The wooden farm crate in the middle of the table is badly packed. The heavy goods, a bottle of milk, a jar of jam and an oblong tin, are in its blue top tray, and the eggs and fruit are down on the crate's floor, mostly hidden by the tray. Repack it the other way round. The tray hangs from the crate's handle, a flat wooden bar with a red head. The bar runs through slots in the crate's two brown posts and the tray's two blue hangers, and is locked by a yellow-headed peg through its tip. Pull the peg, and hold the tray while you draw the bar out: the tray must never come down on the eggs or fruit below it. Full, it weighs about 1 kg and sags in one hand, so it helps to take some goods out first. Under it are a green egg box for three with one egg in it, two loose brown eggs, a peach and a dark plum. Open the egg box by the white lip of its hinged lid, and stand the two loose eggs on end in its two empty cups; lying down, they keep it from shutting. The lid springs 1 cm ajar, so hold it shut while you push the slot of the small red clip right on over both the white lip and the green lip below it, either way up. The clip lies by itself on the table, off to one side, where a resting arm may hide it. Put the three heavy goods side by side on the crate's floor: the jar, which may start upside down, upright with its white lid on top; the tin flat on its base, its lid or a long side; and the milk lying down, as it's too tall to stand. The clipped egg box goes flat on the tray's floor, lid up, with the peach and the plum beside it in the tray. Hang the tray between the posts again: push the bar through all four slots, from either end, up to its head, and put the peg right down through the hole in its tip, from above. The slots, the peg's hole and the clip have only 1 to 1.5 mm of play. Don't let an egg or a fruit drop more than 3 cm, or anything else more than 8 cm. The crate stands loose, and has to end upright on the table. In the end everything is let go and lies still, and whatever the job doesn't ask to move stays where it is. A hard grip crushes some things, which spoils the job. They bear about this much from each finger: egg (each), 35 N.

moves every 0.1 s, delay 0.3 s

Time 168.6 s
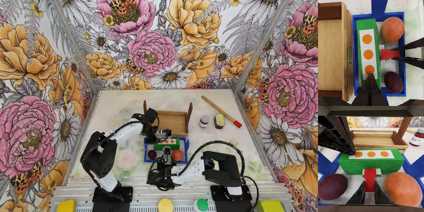C552 R512712328501542591600500499020 L501704342544590499495501400000

R498505496497499500500 L497504497
R497506494495498500500 L497504497
R497507494495498499500 L497504497
R497506495495498499500 L497504497
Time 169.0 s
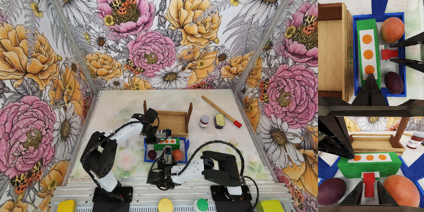C552 R513711329503538593600500497033 L502704342544590499495501400000

R498506496496499499500 L497503497
R497492493496499500500 L497486497
R497478491497499500500 L497469496
R502463493497499500540 L492457498498494503540
